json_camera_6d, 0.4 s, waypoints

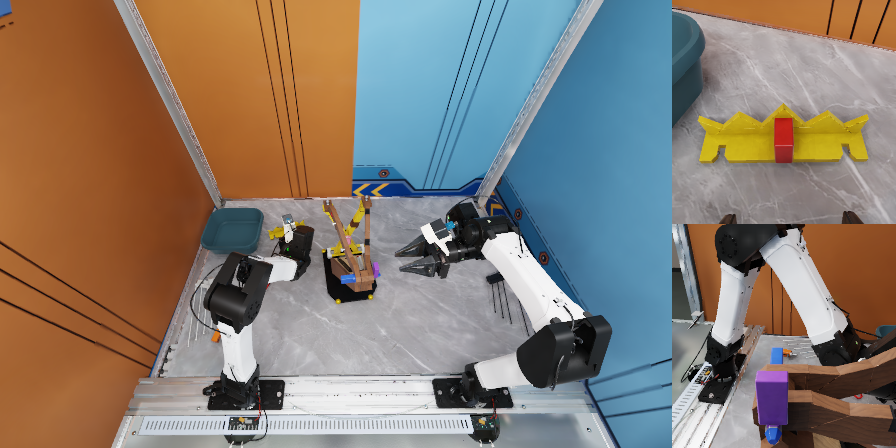R 156 87 648, -98 20 2, -14 -75 65, 38. L -163 45 1006, -31 -35 88, 94 -28 21, 48. Camera 876, -1 -64 -76
{"right": {"position": [0.156, 0.087, 0.648], "rotation": [-0.148, -0.629, -0.763, -0.141, -0.750, 0.646], "gripper": 0.038}, "left": {"position": [-0.163, 0.045, 1.006], "rotation": [-0.170, -0.893, -0.416, 0.937, -0.278, 0.213], "gripper": 0.048}}

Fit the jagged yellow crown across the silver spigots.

{"right": {"position": [0.156, 0.087, 0.648], "rotation": [-0.148, -0.629, -0.763, -0.141, -0.751, 0.645], "gripper": 0.038}, "left": {"position": [-0.165, 0.045, 1.018], "rotation": [-0.168, -0.898, -0.407, 0.939, -0.272, 0.213], "gripper": 0.048}}
